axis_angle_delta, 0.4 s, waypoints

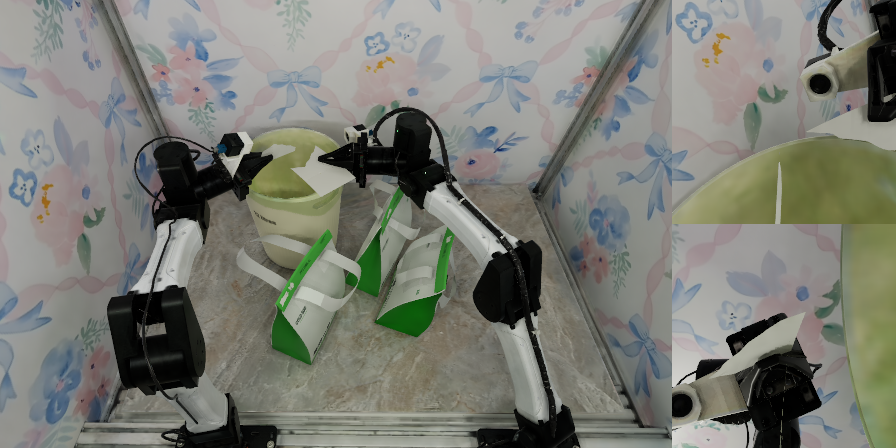R 471 115 368, 3 100 -2, -5 -2 -100, 0. L 463 237 379, 61 -79 0, -74 -57 -35, 0. Camera -143 84 899, 64 1 -77, 1 -100 0

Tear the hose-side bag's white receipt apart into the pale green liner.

right position: 0.0 0.0 0.0; gripper: 0.0
left rotation: -0.61 0.79 -0.04 0.1; gripper: 2.4
